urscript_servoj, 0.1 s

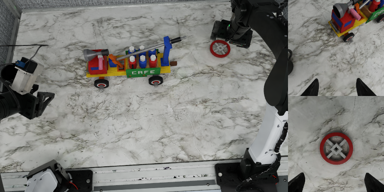R joints 1 119 101 -54 4 21, 472 -302 95, 28 -7 -96, -34 -94 -3, 90. L joints 25 57 57 -62 33 47, 239 312 212, 57 -34 -74, -51 -86 0, 56. Camera -24 27 790, 38 -1 -93, -5 -100 -1
servoj([0.0252, 2.0824, 1.7573, -0.9477, 0.0701, 0.3678]) # right
rq_move(4) # right
servoj([0.4304, 0.9884, 0.9870, -1.0857, 0.5797, 0.8137]) # left
rq_move(98) # left

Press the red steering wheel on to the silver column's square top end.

servoj([0.0218, 2.1386, 1.7689, -0.9314, 0.0861, 0.3504]) # right
rq_move(0) # right
rq_move(96) # left
